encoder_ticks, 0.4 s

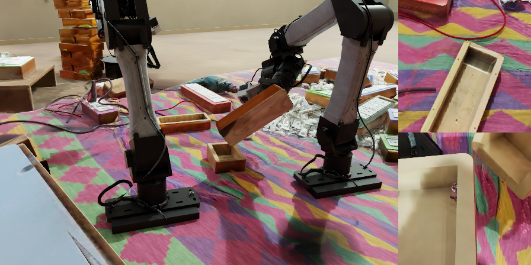R joints 12 82 52 -83 -48 -22, 125 -76 143, -41 67 -62, 20 -59 -78, 11. L joints 5 118 116 -75 47 65, 442 146 229, 22 -71 -67, -93 -37 8, 39. Camera -664 317 462, 89 -26 -38, -28 -96 0
2186,2985,2638,1108,1507,1794,11,2110,3389,3368,1196,2581,2790,39

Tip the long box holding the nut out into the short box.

2182,2986,2638,1092,1494,1789,0,2110,3389,3368,1196,2581,2790,40
